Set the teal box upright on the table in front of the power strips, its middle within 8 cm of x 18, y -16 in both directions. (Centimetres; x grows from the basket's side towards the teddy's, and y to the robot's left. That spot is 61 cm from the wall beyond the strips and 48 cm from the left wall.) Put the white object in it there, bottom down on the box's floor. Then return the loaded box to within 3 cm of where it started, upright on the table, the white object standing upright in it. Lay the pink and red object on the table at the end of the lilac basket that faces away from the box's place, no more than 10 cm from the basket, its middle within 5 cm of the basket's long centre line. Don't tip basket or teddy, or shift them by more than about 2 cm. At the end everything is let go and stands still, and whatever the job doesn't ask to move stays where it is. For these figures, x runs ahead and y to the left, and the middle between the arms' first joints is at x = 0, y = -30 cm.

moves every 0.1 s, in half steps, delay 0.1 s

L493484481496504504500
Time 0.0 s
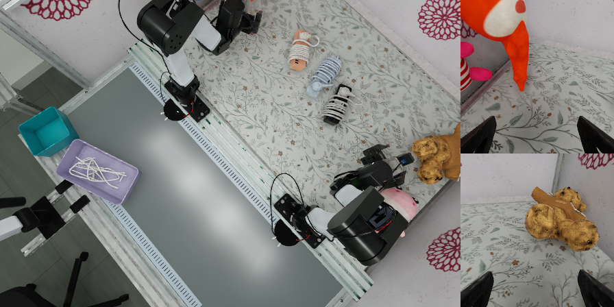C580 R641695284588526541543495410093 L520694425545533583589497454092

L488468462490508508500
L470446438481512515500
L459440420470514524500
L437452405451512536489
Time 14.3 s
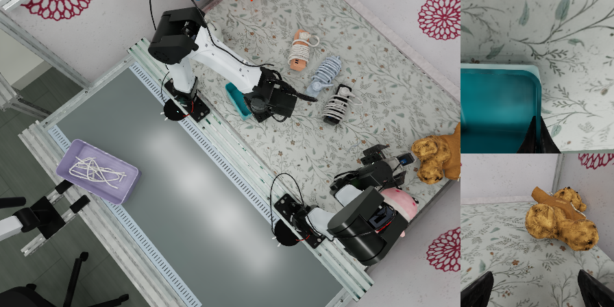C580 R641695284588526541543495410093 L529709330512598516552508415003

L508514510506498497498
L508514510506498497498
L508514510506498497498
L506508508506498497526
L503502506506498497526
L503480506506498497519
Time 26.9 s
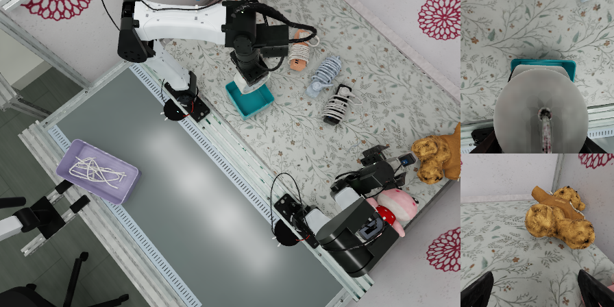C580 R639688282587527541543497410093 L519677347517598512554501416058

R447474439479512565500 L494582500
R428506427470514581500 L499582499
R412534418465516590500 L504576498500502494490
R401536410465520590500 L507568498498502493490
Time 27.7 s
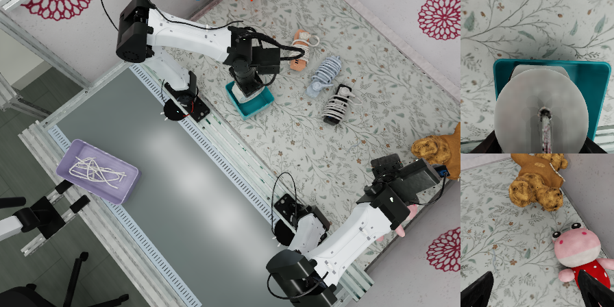C580 R623674265562575521530502405093 L518697347517598512554501416058

R446516459486512536500 L499522499
R465510471493508523500 L499520499
R479504481496506513500 L499520499
R488498489499504507500 L497520497
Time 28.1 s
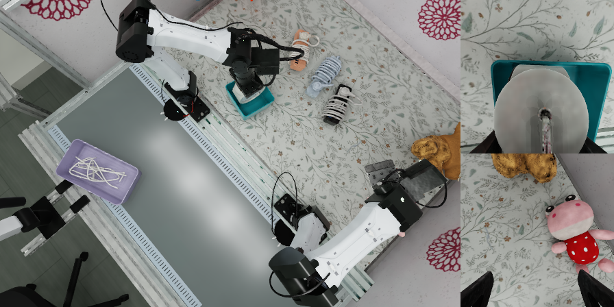C580 R617677261551585515527501404093 L518697347518598512554500416058

R494494495 L496520499
R496492496 L496520499
R498490496 L494520497
R498490496 L494520497
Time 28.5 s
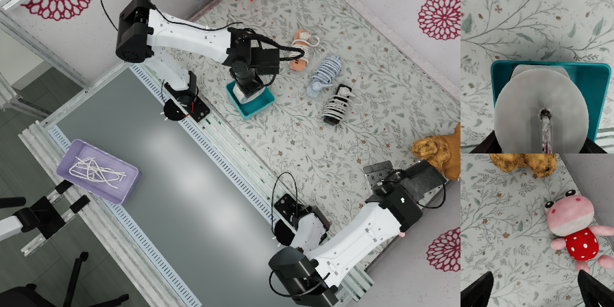C580 R616677261550585514527501404093 L518697347518598512554500416058

R498490496 L494520497
R498490496 L494520497
R498490496 L494520497
R500492497 L496520499
R500496497 L496520499
L496518499
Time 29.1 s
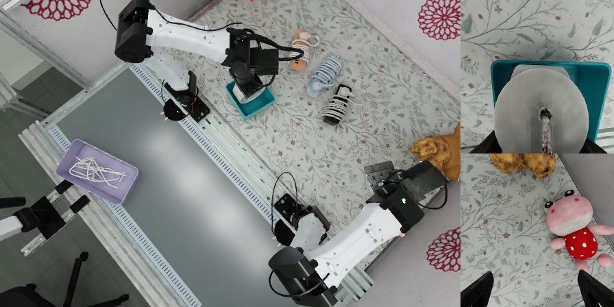C580 R616676261550585514526501403093 L518697347519598512553500415058

L496520499
L496518499
L496518499
R503504497500510500500 L496510499499502501524
R504510496500518500500 L499502499499502501524
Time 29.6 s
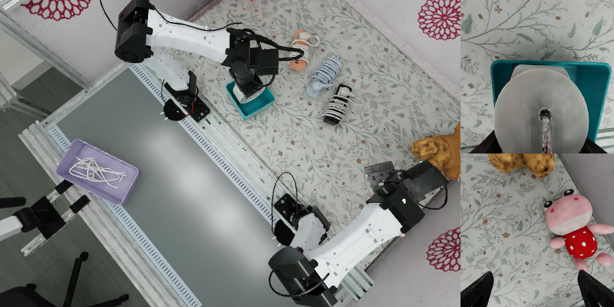C580 R616676260550585514525502403093 L518697347519598512553500415059

R508518491500530503492 L497502500500502503522
R511524485497540503492 L492504500
R513532482499550504489 L490484499499502507500
R514536478499558504493 L490462499499502507500
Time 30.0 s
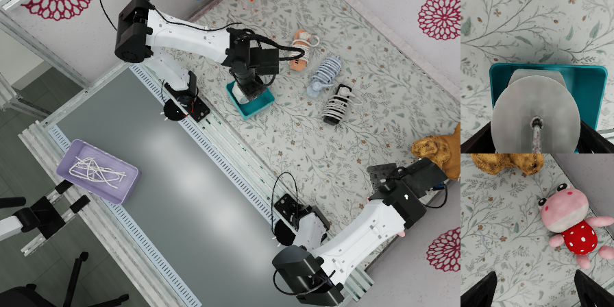C580 R617679260549587506508503400082 L519696347520597512553499415081

R516538474500566503490 L490430499499502507500
R514540472497568503493 L486410498499502507500
R513542471497570503489 L485414484501502511492
R513540471497570503493 L486424471504502517492
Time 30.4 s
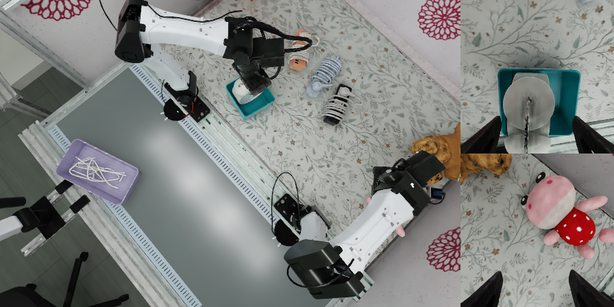C580 R620685257545589491477502403070 L523682347525596512553496415078

R510538471497570500490 L499458445507500522476
R513532471497570500493 L512482430510498525481
R511526473496562499492 L516514431514494523474
R510522474496556499495 L518532441515490519483
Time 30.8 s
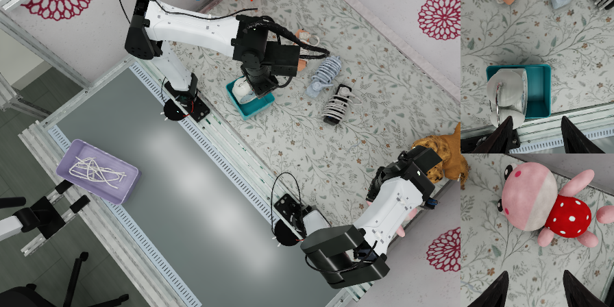C580 R622691256537591479447502415058 L529676334520597512548501412048

R506518473496546499495 L507542469512488514485
R502514474494540500500 L501540487510488509494
R499508477493526499500 L497526503509490505500
R496504480492514500500 L493518510509494505500
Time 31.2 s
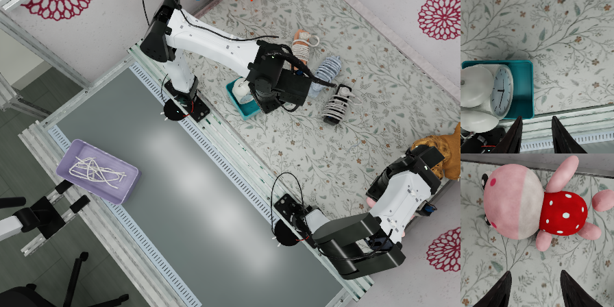C580 R624694255532591474432503427054 L532680327517597515550504414034

R493502481492508500500 L488518513509496508500
R495500482489504501500 L484516512508498510500
R495500482489502501500 L484518512508498510500
R495500482489500501500 L481518512508498510500
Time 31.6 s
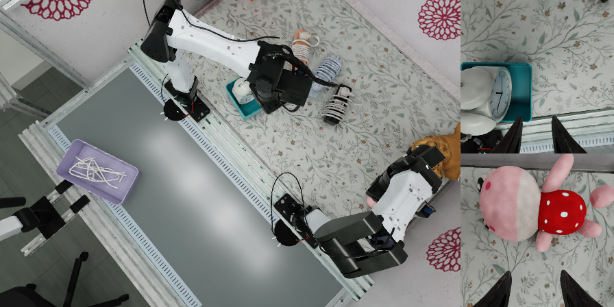C580 R624694255532591473429504430054 L533680328518597515552504415034

R494502483489500503500 L481518512508498510500
R494502483489500503500 L481516512508500510500
R494500483490500502500 L481516512508500510500
R494502483490500502500 L481514512508500510500
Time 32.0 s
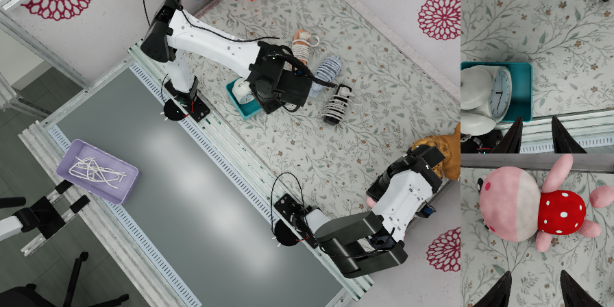C580 R624694255531591473429504430054 L532681328518597515553504415034

R494502483490500502500 L481514512508500510500
R494502483490500502500 L481514512508500510500
R494502483490500502500 L481514512508500510500
R494502483490500502500 L481514512508500510500
R494502483490500502500 L485512511508500510500
R494502486490500502500 L488508508506500508500
R494502489493500502500 L490506505503500506500
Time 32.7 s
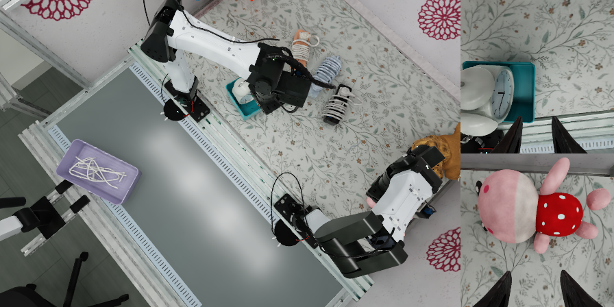C580 R624693253532590471429502430054 L531682328516597518552507415034

R495504493 L492504503
R496504496 L492504503
R496504496 L493502505
R496504496 L493502505
R496504496 L493502505
R496504496 L494502503
R496504496 L493502505
R496504496 L493502505
R497504497 L494502503
R496504499 L494502503
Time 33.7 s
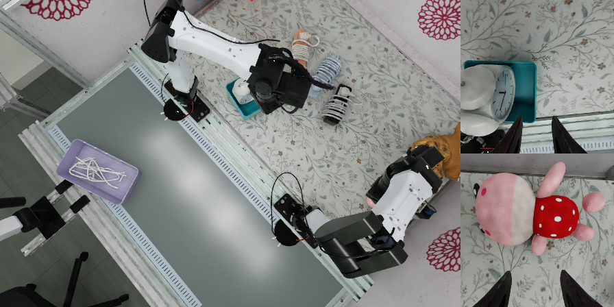C580 R624693253531590469428501430054 L531682329515597518552507415034

R496504499 L494502503
R496522499 L493520505
R496538496 L492540506
R496564496 L492566506
R503578500 L499578504
R511580502 L506582503
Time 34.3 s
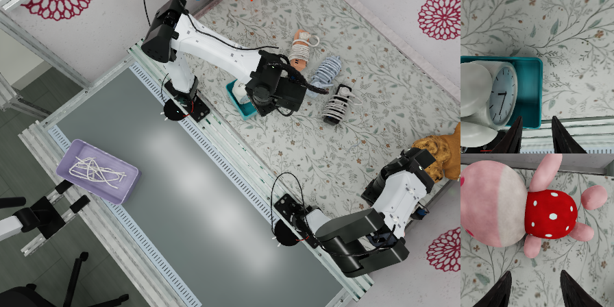C580 R621701250528590467428497430054 L527692330510598520552512415034

R521576503505498494500 L514582499497500492500
R531558498507498493500 L518572498495502490500
R538544494508498491500 L521566498495502490500
R538526494507496493500 L520552496497502492500
